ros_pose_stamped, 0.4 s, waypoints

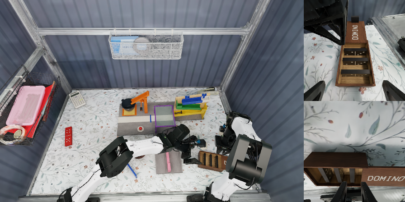R 219 -403 80, -20 6 -98, -23 -97 -2, 21. L 213 -289 80, -18 -84 -51, -98 22 -2, 88. Camera -113 -45 925, 63 0 -78, -2 -100 -1
right_pose: {position: {x: 0.2194, y: -0.4027, z: 0.0795}, orientation: {x: -0.988, y: 0.114, z: 0.104, w: 0.020}}
right_gripper: {position: 0.0210}
left_pose: {position: {x: 0.2127, y: -0.2891, z: 0.0801}, orientation: {x: 0.541, y: -0.680, z: 0.315, w: 0.381}}
left_gripper: {position: 0.0879}

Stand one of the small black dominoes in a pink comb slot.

right_pose: {position: {x: 0.2145, y: -0.3975, z: 0.0733}, orientation: {x: -0.986, y: 0.113, z: 0.124, w: 0.020}}
right_gripper: {position: 0.0207}
left_pose: {position: {x: 0.2115, y: -0.2891, z: 0.0773}, orientation: {x: 0.541, y: -0.681, z: 0.312, w: 0.383}}
left_gripper: {position: 0.0884}
